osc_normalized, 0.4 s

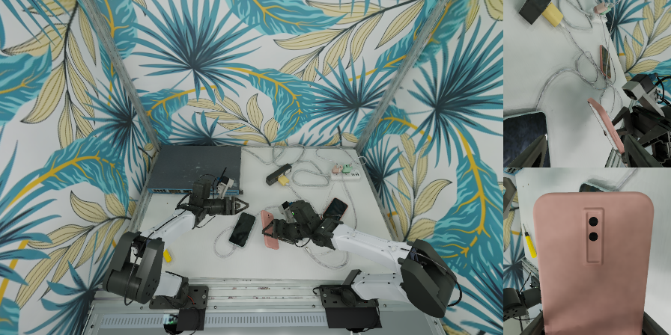R 197 -31 104, 16 71 -69, 4 -70 -71, 74. L 295 86 149, 25 -87 -42, -39 -49 78, 67. Camera -106 59 897, 62 -2 -78, -1 -100 1

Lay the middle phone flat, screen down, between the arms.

[-0.174, 0.023, -0.120, -0.449, -0.031, -0.013, -0.28, -0.032, 0.099, -0.034, 0.326, -0.278, 0.013, -0.22]
